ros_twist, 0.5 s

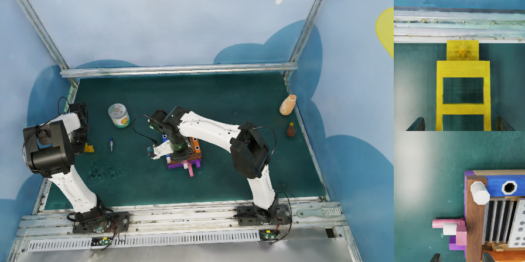R 217 6 116, 0 1 -100, 99 17 0, 35. L 314 470 38, -1 51 -86, 100 3 1, 61. Camera -196 -40 946, 54 -3 -84, -5 -100 0

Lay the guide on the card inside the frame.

right_twist: {linear: {x: 0.000, y: 0.000, z: 0.000}, angular: {x: 0.00, y: 0.00, z: 0.00}}
right_gripper: {position: 0.035}
left_twist: {linear: {x: 0.001, y: 0.001, z: 0.001}, angular: {x: -0.01, y: 0.01, z: 0.01}}
left_gripper: {position: 0.031}
